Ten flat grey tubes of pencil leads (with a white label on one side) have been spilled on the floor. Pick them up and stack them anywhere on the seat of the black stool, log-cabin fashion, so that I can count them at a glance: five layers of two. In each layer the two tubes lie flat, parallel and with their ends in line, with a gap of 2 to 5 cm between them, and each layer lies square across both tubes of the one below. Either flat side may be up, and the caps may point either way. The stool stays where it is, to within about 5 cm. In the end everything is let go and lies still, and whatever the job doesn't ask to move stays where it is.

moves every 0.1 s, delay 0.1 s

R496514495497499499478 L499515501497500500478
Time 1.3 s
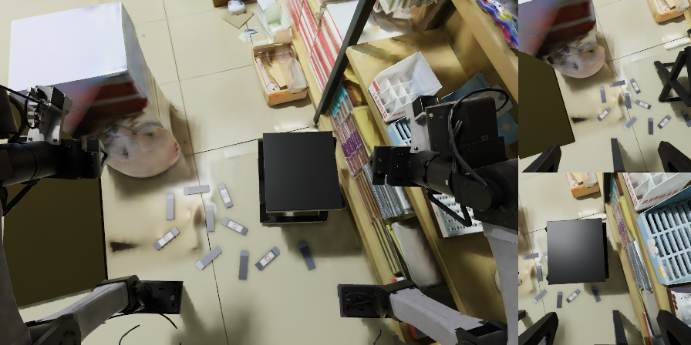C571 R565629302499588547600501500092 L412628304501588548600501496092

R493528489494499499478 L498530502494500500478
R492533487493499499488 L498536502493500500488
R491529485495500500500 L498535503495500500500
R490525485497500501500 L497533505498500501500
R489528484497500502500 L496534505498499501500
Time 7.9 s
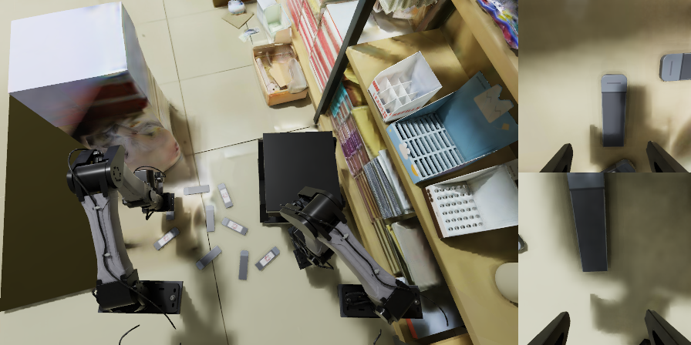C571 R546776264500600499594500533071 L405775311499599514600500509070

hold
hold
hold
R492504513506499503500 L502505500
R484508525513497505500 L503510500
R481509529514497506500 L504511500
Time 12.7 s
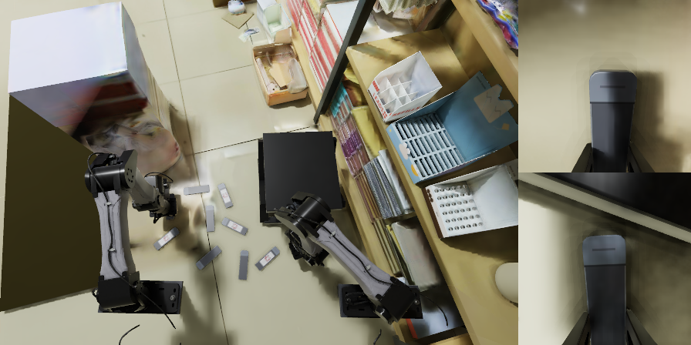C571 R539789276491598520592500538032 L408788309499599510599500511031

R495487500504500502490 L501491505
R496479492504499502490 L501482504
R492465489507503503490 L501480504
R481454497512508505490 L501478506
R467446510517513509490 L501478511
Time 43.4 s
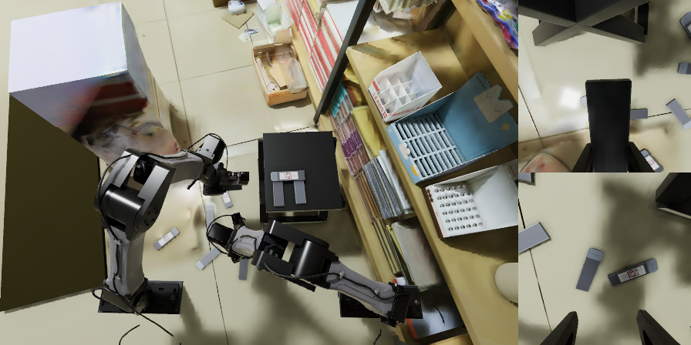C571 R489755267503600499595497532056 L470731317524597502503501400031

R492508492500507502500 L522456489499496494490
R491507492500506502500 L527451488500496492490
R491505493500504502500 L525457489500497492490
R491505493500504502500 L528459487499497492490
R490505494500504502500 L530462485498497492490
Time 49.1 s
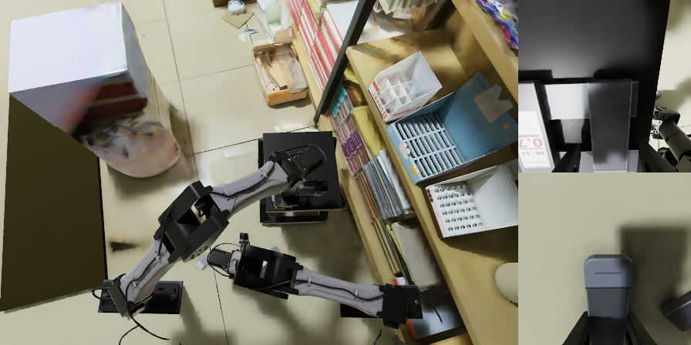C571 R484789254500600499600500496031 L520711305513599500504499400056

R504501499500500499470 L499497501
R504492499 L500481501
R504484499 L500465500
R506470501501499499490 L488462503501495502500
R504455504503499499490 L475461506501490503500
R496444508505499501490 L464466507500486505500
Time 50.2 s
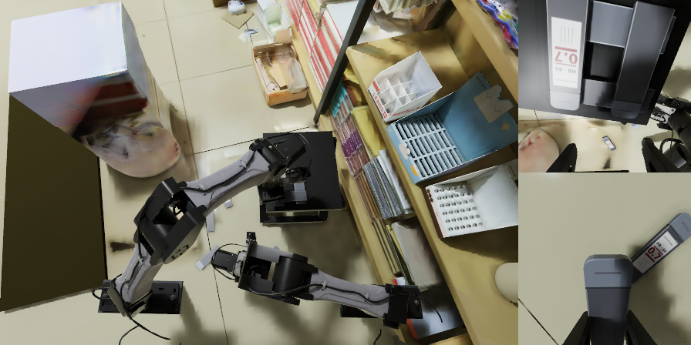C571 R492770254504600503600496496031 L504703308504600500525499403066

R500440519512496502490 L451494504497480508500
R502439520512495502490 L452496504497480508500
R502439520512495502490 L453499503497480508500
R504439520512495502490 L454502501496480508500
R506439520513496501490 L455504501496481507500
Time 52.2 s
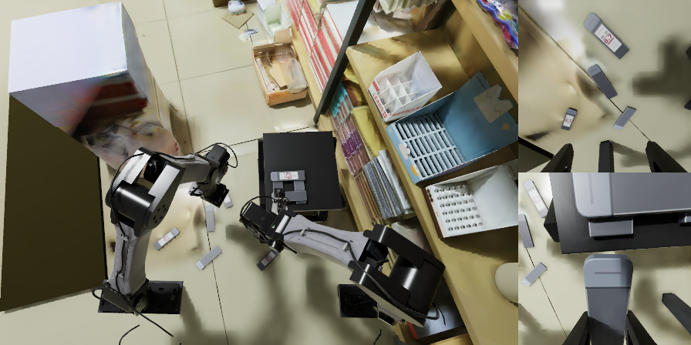C571 R514713281504598518600496499031 L456740309495600493592502461069

R512468533494496503490 L491548493504482497500
R515472536494496503490 L491547492505481497500
R518476537493495502490 L490547491506480497500
R514481529494495501490 L492538493506483497500
R515487526493494500490 L493536494507484497500
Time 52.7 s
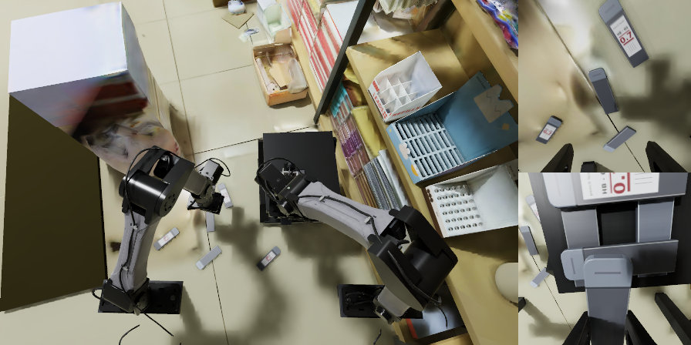C571 R520706296501599510600499497031 L452757305497600498598502481069

R516491523493494500490 L494535495508484497500
R511491517495495501490 L495528496506488498500
R513491520496496501490 L495527494505489499500
R511491519497495501490 L496524496506491500500
R510491521497495501490 L496524494506491500500
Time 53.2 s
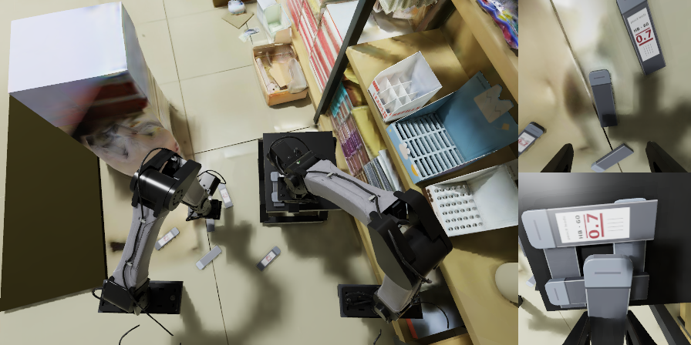C571 R525705304501600502600499500031 L451767303501600506600499497069

R511491521498496501490 L494523491504492501500
R510491517498496501490 L494520492504493502500
R508490514498496501490 L496517494504495502500
R507491512499497501490 L497515495503496502500
R506490511499497501490 L496514493502496502500
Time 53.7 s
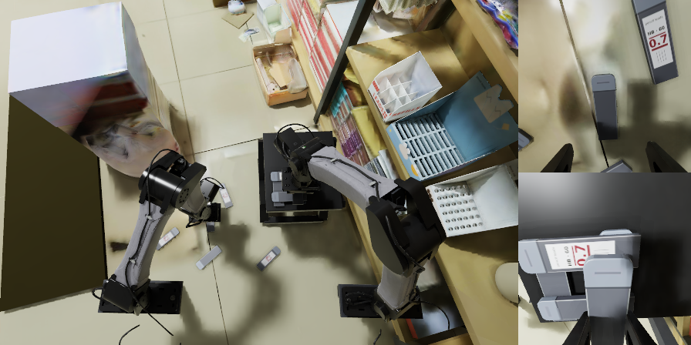C571 R528706310502600500600498502031 L450772301501599511600499504069

R506491511 L494515492502496502500
R506491512 L494515491501496502500
R506491511 L494513491501497502500
R504490508 L495511492500498503500
R503490506 L495509492
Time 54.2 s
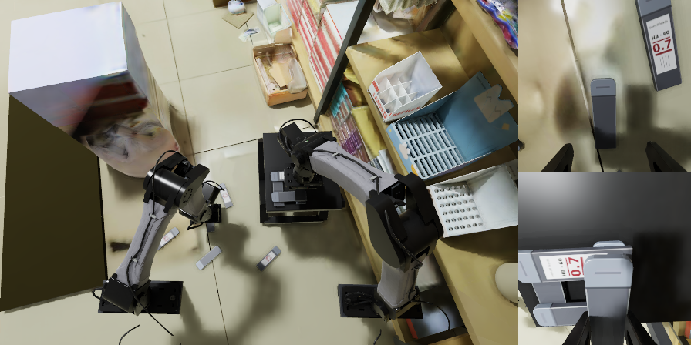C571 R530706312502600498600498503031 L450775302501599514600498508069

R502490505 L495508492
R502490506 L493508491498500503500
R502490506 L493508491498500503500
R501491505 L494507492
R501493503 L496504495
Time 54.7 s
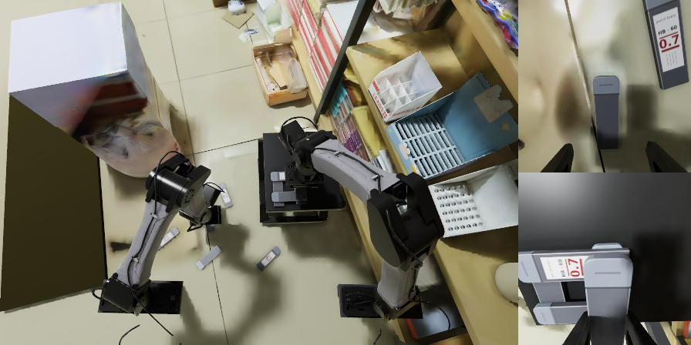C571 R530705313502600498600499504031 L449776300499599514600500508069

R500495501
R500496501
R499496502
R499496502
R499496502
R499496501
R499497501
R499497501
R499497501
R500497501
R499497501
R499497501
R500498501
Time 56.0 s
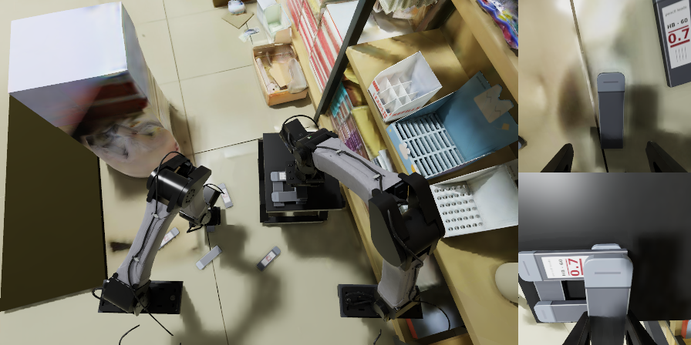C571 R530704313501600498600499505031 L449777299498599513600501508069

hold
hold
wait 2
R500507497499500500490 L504514500500498499500
R499514494499499500490 L508529500500497499500
R499514493 L509527502501497499500
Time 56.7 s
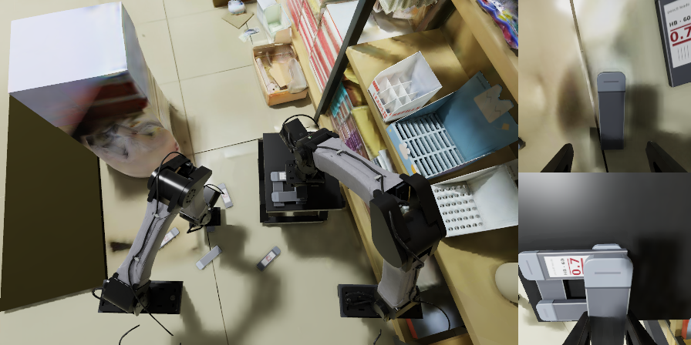C571 R530704314501600499600499505031 L449781298498599512600501509069

R499518494 L508520506502497499500
R499519495 L506512510503497499500
R498518497 L506509514504497498500
R498518496 L504507510503498499500
R498516496 L502503508
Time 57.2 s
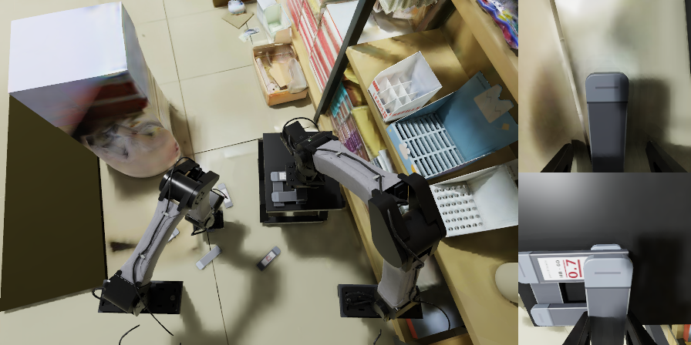C571 R530706313500600499600500505031 L450787297498599512600501510069

R499516495 L502501508
R500516494 L503500509
R500516493 L503500509
R500516493 L502500508
R500516493 L501500506
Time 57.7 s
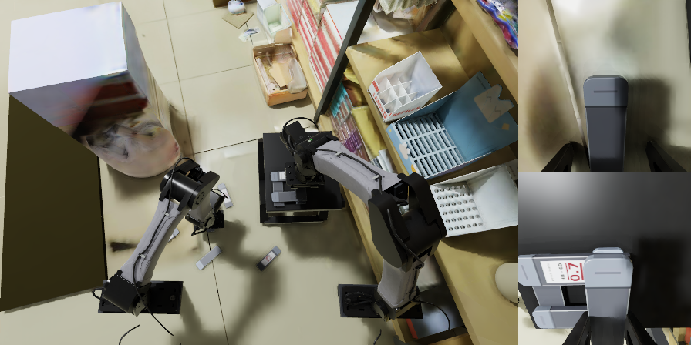C571 R530706314500600500600500505031 L451788298498599513599500510069

R500514494 L500500503
R500512497
R500510498498499499526 L500500501500499500460
R500507497498499499526 L499500500500500500460
R500503498499500500523 L500500500500500500460
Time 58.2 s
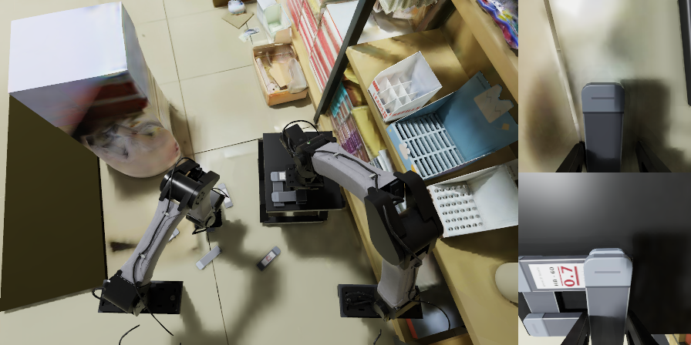C571 R530709313500600499600500505044 L451788299498599514599500511041

L500500500500500500468
L500500499500500500470
L500500499500500500470
L500500500500500500470
R500484500 L499492499
R500468500 L499484499
R504464495 L499469502497500500490
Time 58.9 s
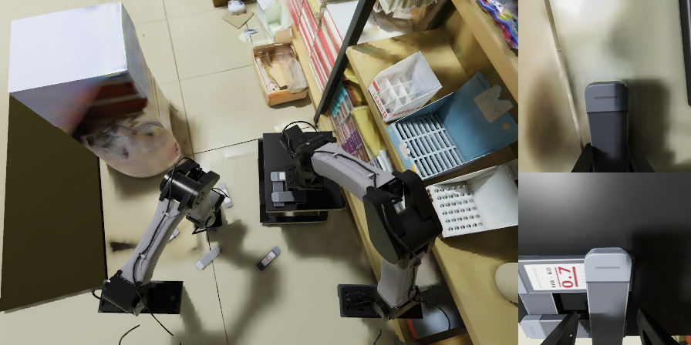C571 R531710312501600497600499505056 L451788299498599514599501511031

R507461494 L500454508496501499490
R510462490501499501500 L503444515495501498490
R510468491 L504453515496501497490
R513474487 L502456506492502497490
R515479485 L500457495488504498490
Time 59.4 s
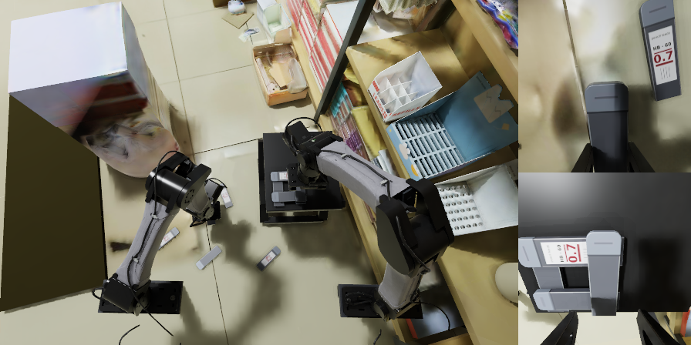C571 R531702310500600498600500506056 L451774304498599513599500513031

R517479484 L501451493486504498490
R514478489 L502457495488504498490
R514478491 L507456498489504498490
R515479490500501500500 L510455498489504498490
R518480487 L513448501489503497490
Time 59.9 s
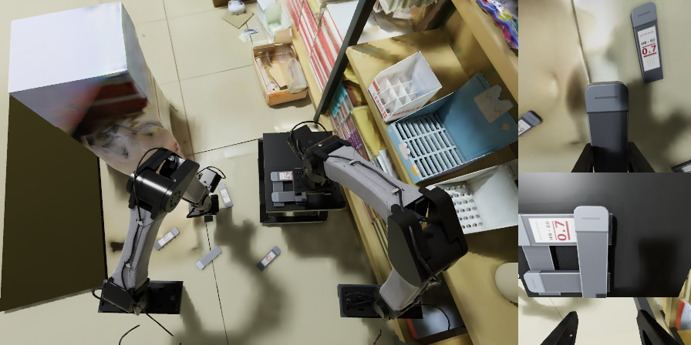C571 R535699306501600496600500507056 L451761304498600502599502511031

R516481489 L513454503492503497490
R516481489 L517453502493503497490
R516481488 L519454497493504498490
R518481486 L521449496492503498490
R515482489 L521454498494503497490
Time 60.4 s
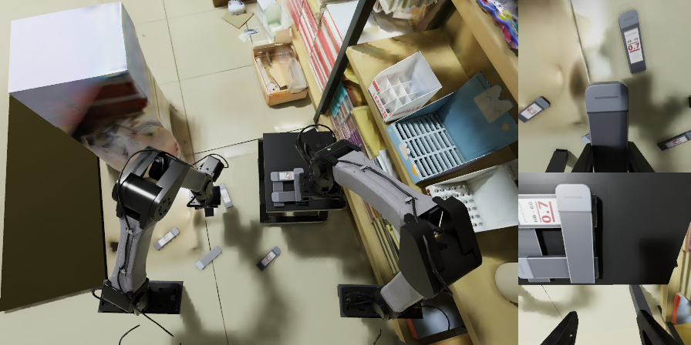C571 R539697302501600495600499506056 L455748307498600496600503509031

R516482488501500501500 L523453500495502497490
R518482486 L523452497496501498490
R521482483 L527448496496501498490
R517482487 L524453497497501497490
R517484486 L525453499498501497490
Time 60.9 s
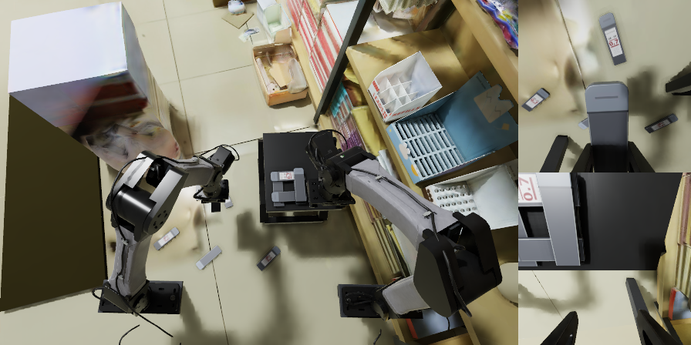C571 R544694297501600496600500506056 L463735309498600495600502505031

R517486484 L525453497498501498490
R520487481500499500500 L529449497499501498490
R517486486 L526454497
R516487487 L526453497502501498490
R516489487502500500500 L527453496504501499490
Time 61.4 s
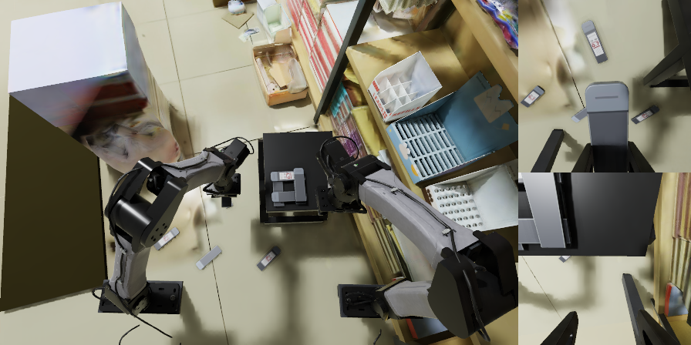C571 R549692292500600496600500507056 L473723310499600496600501503031

R518490484 L531449497506502499490
R515489488 L526454499506502499490
R516490488 L526455502510501499490
R518491486503500500500 L527457502512501500490
R518493485 L526459502513501500490
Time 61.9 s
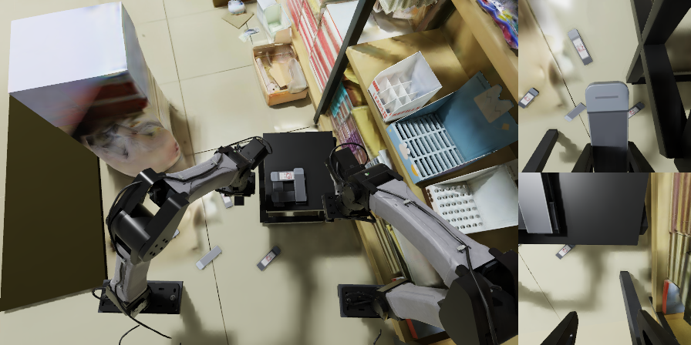C571 R554692286500600496600500507056 L484714310499600504600501499031

R523494481504500500500 L535460504513501499490
R527498476505500500500 L539463506512500498490
R531500471506500500500 L541466508512498498490
R524498480506499501500 L531475505509498499490
R520498487505499501500 L522488502502496502490
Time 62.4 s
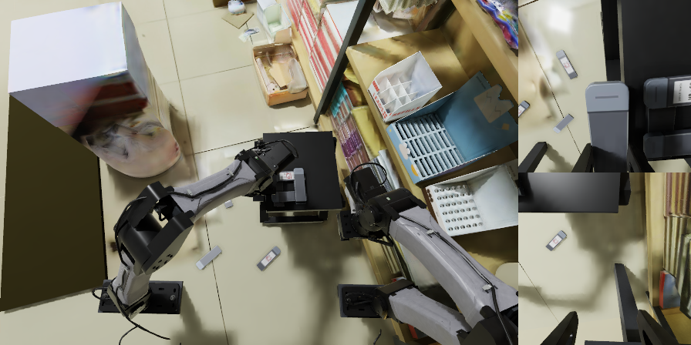C571 R563693275499600498600501506056 L502702312504598521600497496031

R518499489 L515498501497495504490
R518501487502500499500 L515501501495495504490
R515499489 L511499498495496503490
R513498491501500499500 L509496495495497502490
R512498492 L508495494495498502490
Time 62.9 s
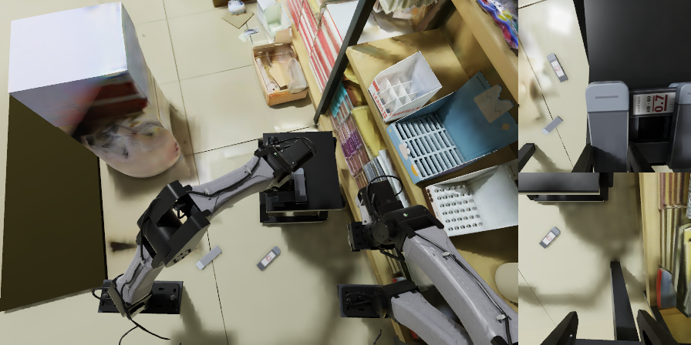C571 R568695270499600499600501506056 L509703314501598519600499501031

R511498491 L508496494495498502490
R510498490 L508497493495499501490
R510497490500500499500 L507498492495499501490
R510497490 L507498491495499501490
R509497491 L507497492495499501490
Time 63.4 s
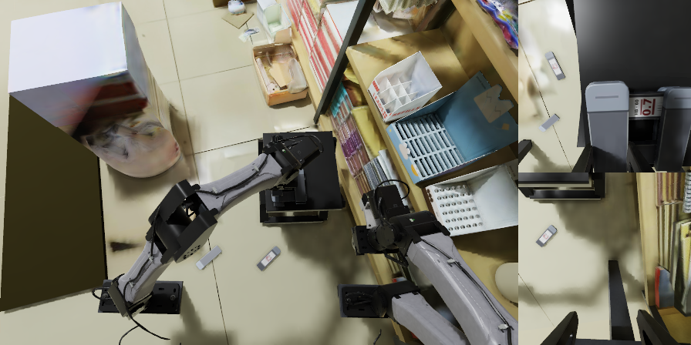C571 R570696268499600499600501506056 L512703315500598518600500504031

R507497492 L504497491495500501490
R506496494 L501497491496500501490
R505496495 L500497491496501501490
R505496495 L500497492496501500490
R505496496 L501497492497501500490
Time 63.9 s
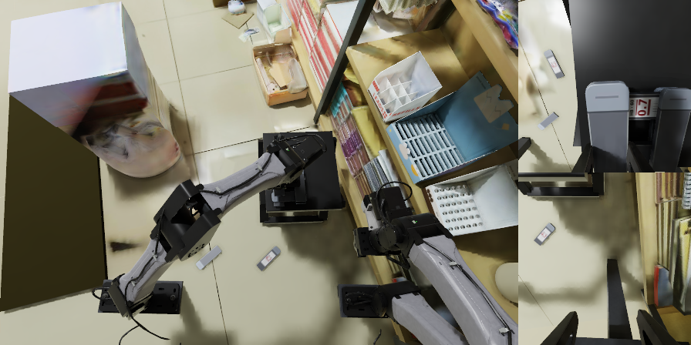C571 R571696267499600499600501506056 L513703315499599517600500505031

R504497496 L501497493
R502498497 L501497495
R502499498 L501497498
L501497500
L501497501
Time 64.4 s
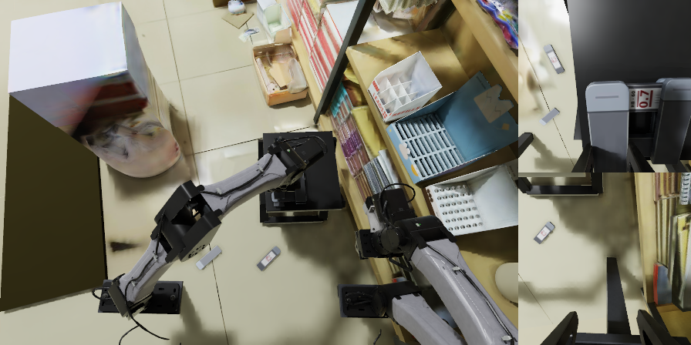C571 R572695266499600498600501506056 L513703313499599514600501504031

L500497502
L500498501
L500498501
L500498501
L500498501
L500498501
L500498501
L500498501
L500498501
hold
L502505499500501499490
L503511497500503499490
L503515497
L502518497
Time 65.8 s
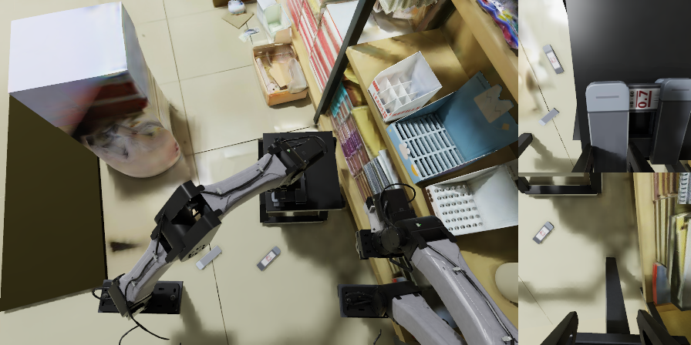C571 R572695266500600498600500506056 L513704313499599514600501504031

L503515498
L504514498
L503512498
L502512497
L501512496
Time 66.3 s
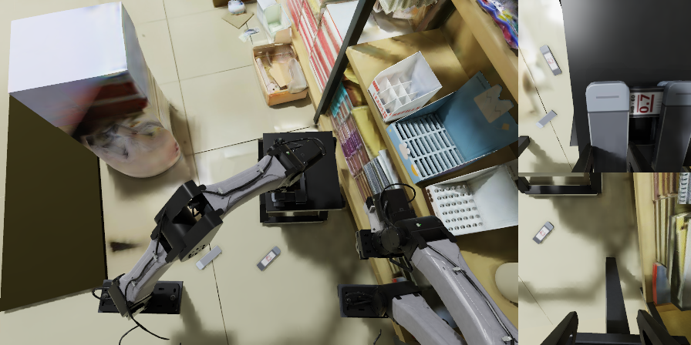C571 R572695266500600498600500506056 L514706313500599515600500504031

L501512496
L501512496
L501510497
L501508498
L500507499
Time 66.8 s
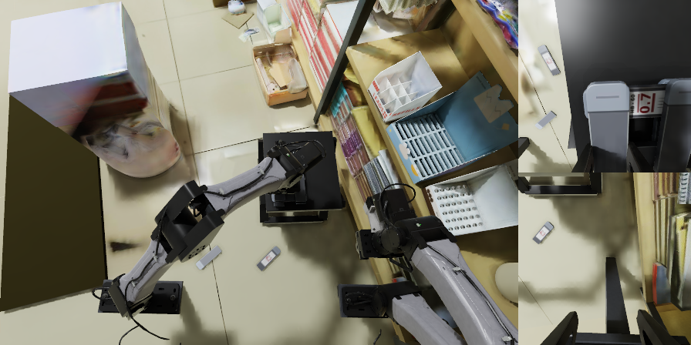C571 R572695266500600498600500506056 L514707312501599514600499502031

L499506499499500502526
L498506499499500502526
L498505499499500502523
hold
hold
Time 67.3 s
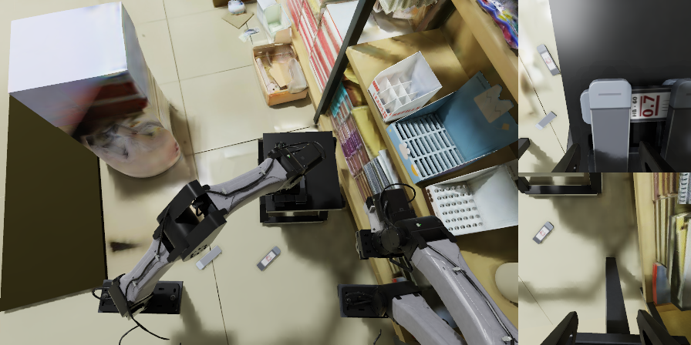C571 R572695266500600498600500506056 L514709312500599514600500501056

L500498500
L500482500
L500466500
L496458487499503500500
L491456473497507500500
L485459460495510500500
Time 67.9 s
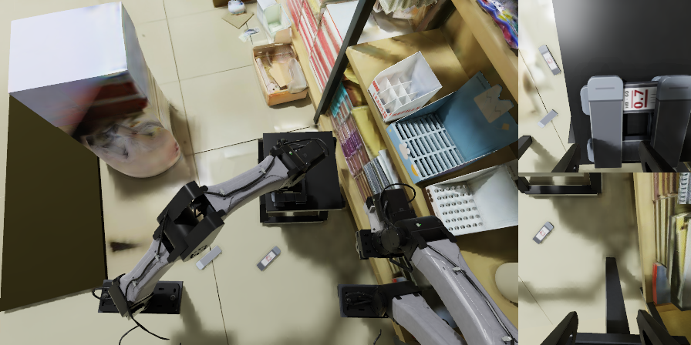C571 R572695266500600498600500506056 L514705311499599513600501500056

L485456455495511499500
L485459456495512498514
L483465456494512498514
L482471456493512499507
L480475455493511500500
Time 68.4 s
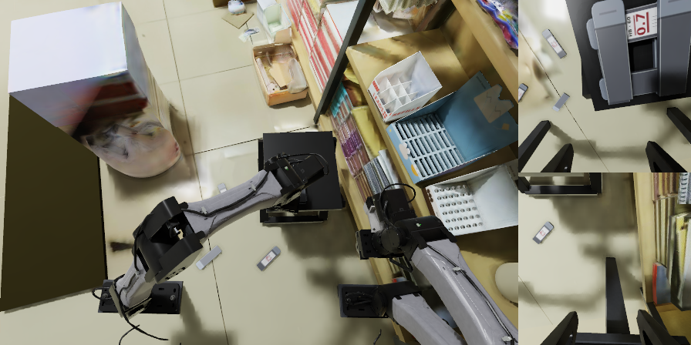C571 R572695266500600498600500506056 L510695295499600506599502485069

L479478454493511500500
L478480454492511500500
L476487456491511500500
L474494459491510500500
L472500460491509500500
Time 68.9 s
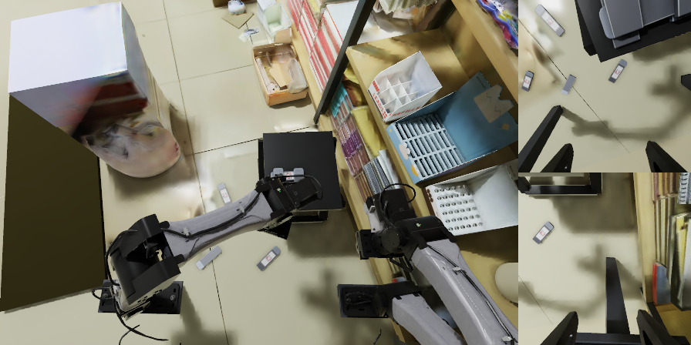C571 R572695266500600498600500506056 L501693277495600495595503469069

L474507466492507499500
L479513473493505497500
L483517479493504496500
L485522484494504496500
L487524488495503495500
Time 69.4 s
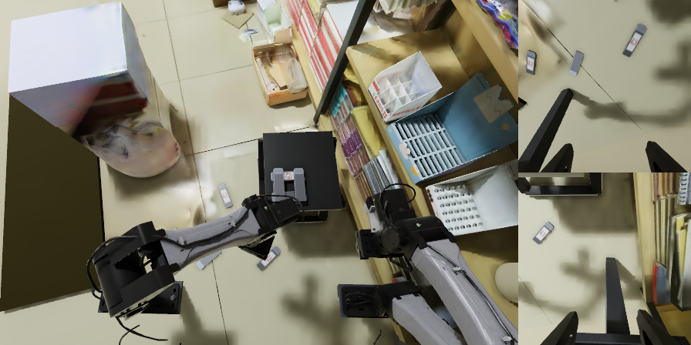C571 R572695266500600498600500506056 L490702266488598485592506462069

L487527491496503495500
L487530493497504495500
L487534495498505495500
L485537497499505496500
L483540499501506495500
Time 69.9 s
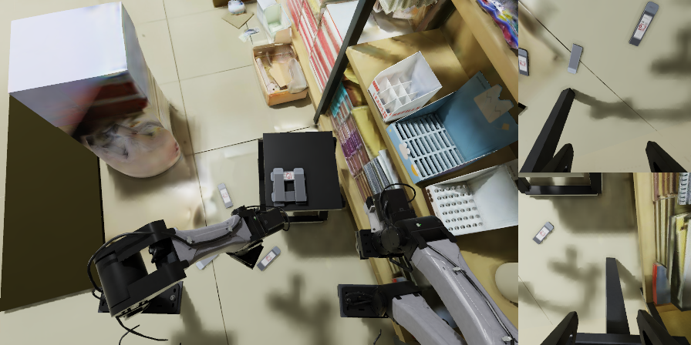C571 R572695266500600498600500506056 L483714261487597481589503455069

L483540501504507494500
L485539503506508493500
L486540506508508492500
L486541509509508491500
L486540510510508491500
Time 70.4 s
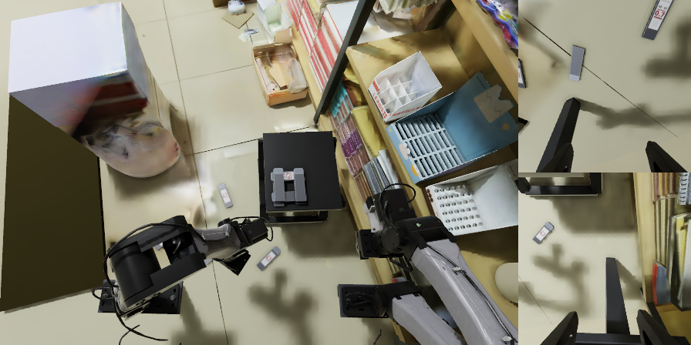C571 R572695266500600498600500506056 L474730258488598483585501447069

L487540512511508491500
L489540512511508490500
L490539513511508490500
L490538513511508489500
L492537514512508489500
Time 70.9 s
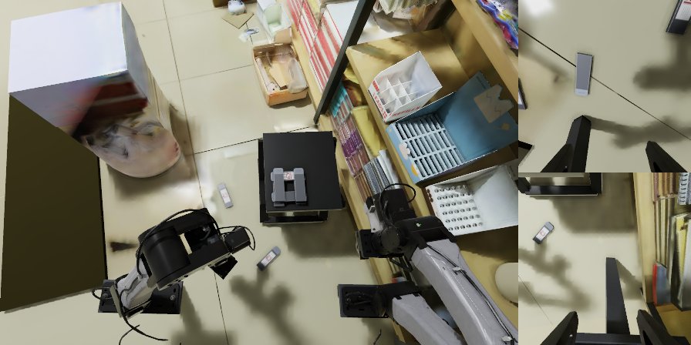C571 R572695266500600498600500506056 L463749257492599491578501437069

L495532514511507489500
L496532515512507488500
L495532515512507488500
L494530514511506489500
L496525514510506490500
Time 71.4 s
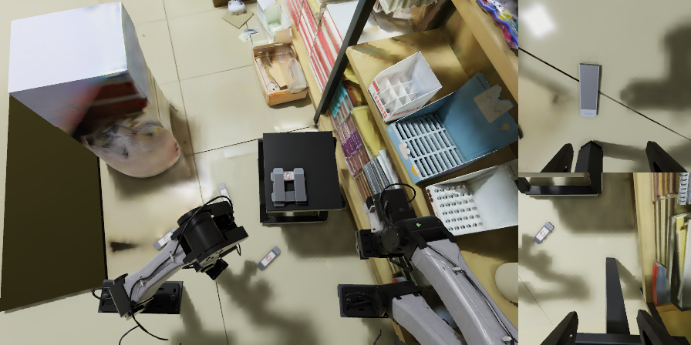C571 R572695266500600498600500506056 L457763258498600498573500431069

L500518515510505490500
L501514514510505491500
L502511513509504492500
L502509512508503493500
L504506513507502494500
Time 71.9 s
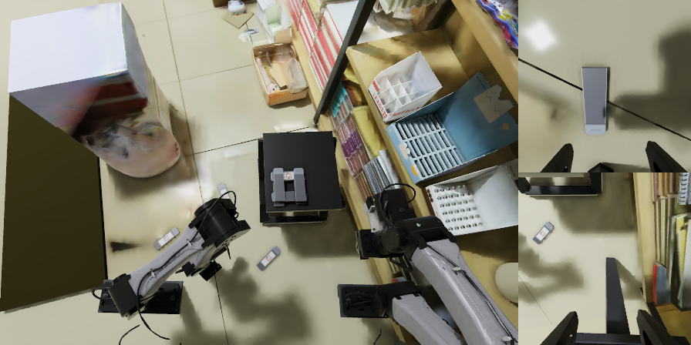C571 R572695266500600498600500506056 L453773258505600503568499427069

L504505513506501494500
L505505513506501495500
L504505512506501495500
L503505510505501496500
L503502510505500496500
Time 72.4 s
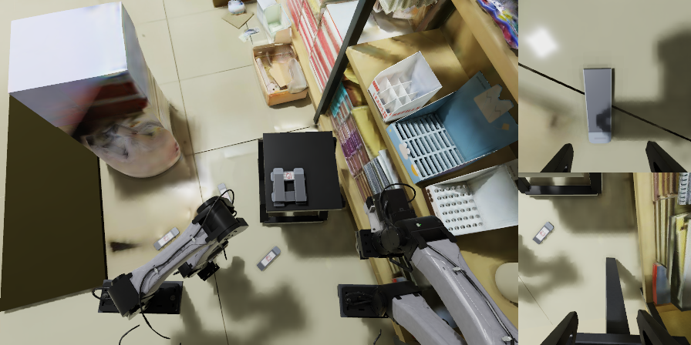C571 R572695266500600499600500506056 L451776258507600505566499425069

L505500510504500496500
L506498510504499497500
L506497509503499497500
L505497508503499498500
L504497508503499498500
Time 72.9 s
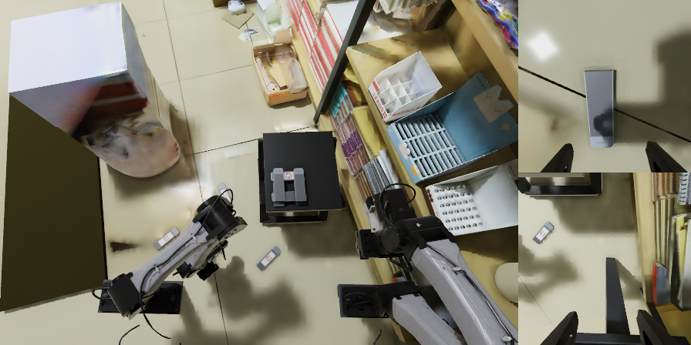C571 R572695266500600499600500506056 L451777259509599507565499424069

L504497507503499498500
L503497506
L502498504
L501498502
hold
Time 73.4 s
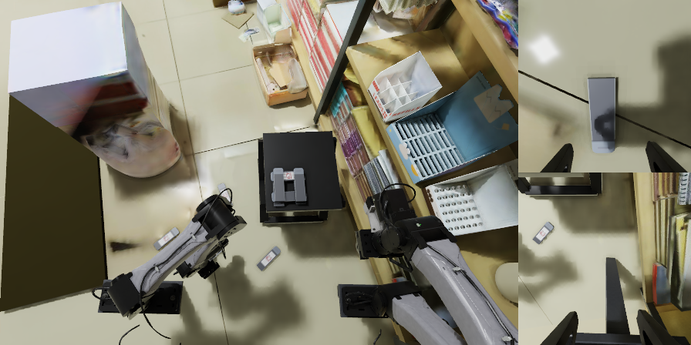C571 R572695266500600499600500506056 L452777261511599509566500425069

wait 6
L497513499
L494528498
L495529498
L494527495
L497521497
L500519499
